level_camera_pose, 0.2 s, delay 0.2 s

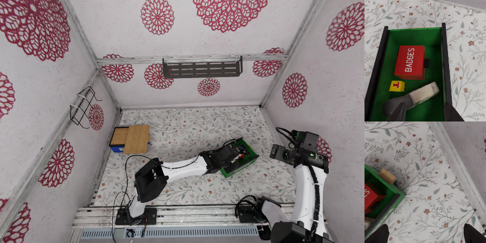R 460 674 335, 22 84 49, 91 0 -41, 83. L 244 746 349, 62 67 40, 46 9 -88, 45. Camera 888, -2 77 64, 100 3 0
R615669334522584549591500459083 L561686337562567540546509412045

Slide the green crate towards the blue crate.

R618665332528582550587501451082 L570691333560575529544500410042
